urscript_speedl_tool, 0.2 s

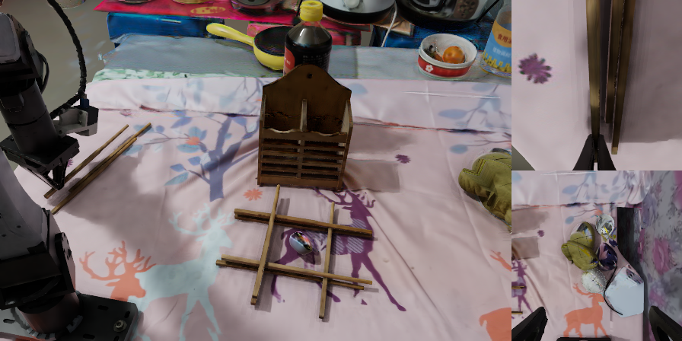R 447 257 439, 8 90 43, 98 0 -18, 93. L -326 524 521, 0 100 2, 89 1 -46, 6. Camera 554, 0 69 72, 100 0 0

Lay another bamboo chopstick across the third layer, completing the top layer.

speedl(in_tool([0.000, 0.000, 0.000, 0.00, 0.00, 0.00]), a=5) # right
rq_move(0) # right
speedl(in_tool([-0.039, 0.172, -0.100, 0.10, 0.17, -0.04]), a=5) # left
rq_move(255) # left
